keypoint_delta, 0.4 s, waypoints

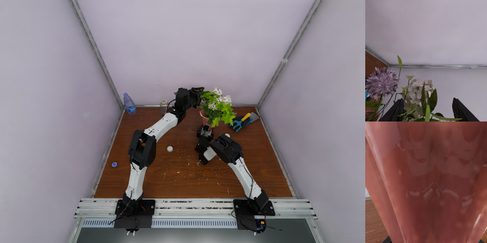R 176 815 610, 39 -7 92, 92 -1 -39, 68. L 112 556 673, 66 4 75, 2 -100 4, 54. Camera 891, 0 78 63, 100 0 0

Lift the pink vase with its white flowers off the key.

R501500500538504484463503516 L494440487499525496504445503
